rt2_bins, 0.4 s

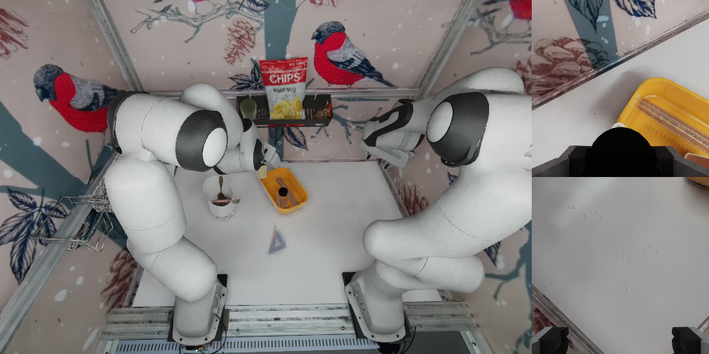R 459 -415 210, 0 1 -100, 72 70 1, 73. L 493 89 187, 31 -20 -93, -53 -85 0, 41. Camera -210 69 894, 65 0 -76, -1 -100 -1

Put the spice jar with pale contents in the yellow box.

0 128 128 128 128 128 128 13 114 93 121 129 128 150 138
